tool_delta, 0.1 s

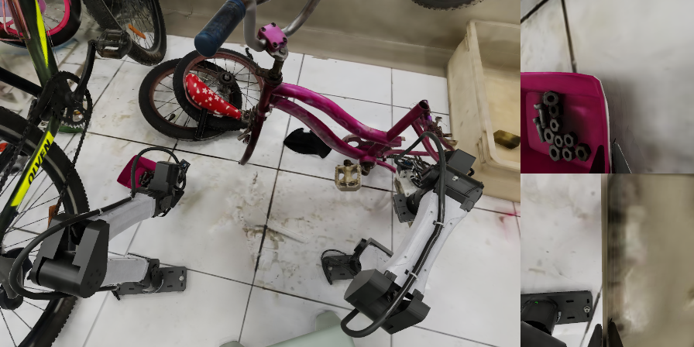R 384 689 253, 15 98 16, 98 -17 9, 3. L -324 843 400, -29 78 55, 77 53 -35, 4. Camera 877, 0 88 47, 100 0 0

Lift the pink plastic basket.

R523472453495518480497 L506500500498502500496
